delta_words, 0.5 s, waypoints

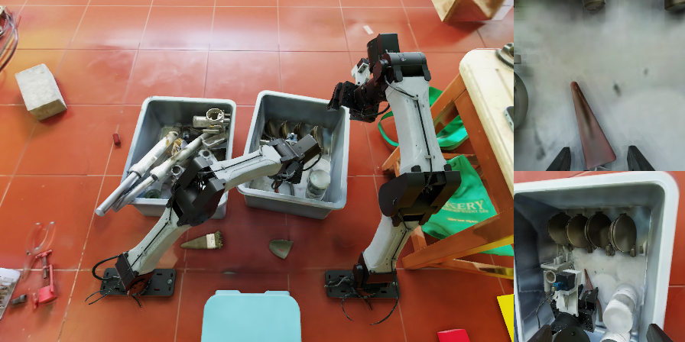R 233 643 526, -29 91 31, 93 34 -15, 71. L 99 885 462, 8 94 33, 97 0 -23, 44. Camera 903, 1 88 47, 100 -1 0

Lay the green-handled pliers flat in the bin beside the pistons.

R right 0 tipaway 0 open 1 L left 1 up 25 near 1 tipaway 0 open 1
